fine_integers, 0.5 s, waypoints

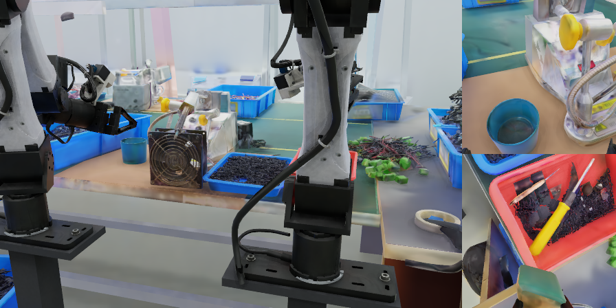R 257 -230 148, 32 1 -95, 88 -38 29, 22. L 347 263 114, 89 -33 -32, -34 -94 1, 92. Camera -499 -256 313, 92 26 -28, 27 -96 0
25717,-22969,14809,24399,16401,4064,2160,34723,26331,11388,23573,-4089,16877,9158

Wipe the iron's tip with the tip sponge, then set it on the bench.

28616,-29877,12574,27035,14282,3484,0,34736,26343,11400,23569,-4074,16879,9162
